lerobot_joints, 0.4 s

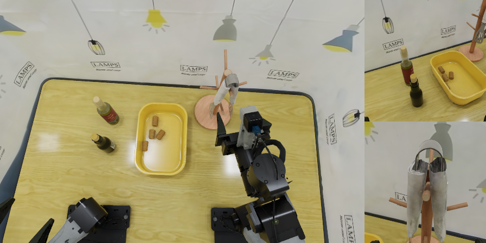R joints 19 29 34 -15 8 0, 260 -163 282, 96 20 -19, 20 -98 2, 78. L joints -41 6 79 -91 -16 -3, 26 268 326, 87 -39 -29, -42 -91 -4, 92. Camera 64 -39 840, 30 1 -95, 2 -100 0
{"right_j1.pos": 18.9, "right_j2.pos": 29.4, "right_j3.pos": 33.6, "right_j4.pos": -14.9, "right_j5.pos": 7.5, "right_j6.pos": 0.4, "right_grip.pos": 84, "left_j1.pos": -41.3, "left_j2.pos": 5.7, "left_j3.pos": 78.9, "left_j4.pos": -91.0, "left_j5.pos": -16.3, "left_j6.pos": -3.0, "left_grip.pos": 100}

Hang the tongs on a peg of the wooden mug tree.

{"right_j1.pos": 20.4, "right_j2.pos": 27.3, "right_j3.pos": 36.8, "right_j4.pos": -18.8, "right_j5.pos": 9.3, "right_j6.pos": 1.2, "right_grip.pos": 84, "left_j1.pos": -41.3, "left_j2.pos": 5.7, "left_j3.pos": 78.9, "left_j4.pos": -91.0, "left_j5.pos": -16.3, "left_j6.pos": -3.0, "left_grip.pos": 100}
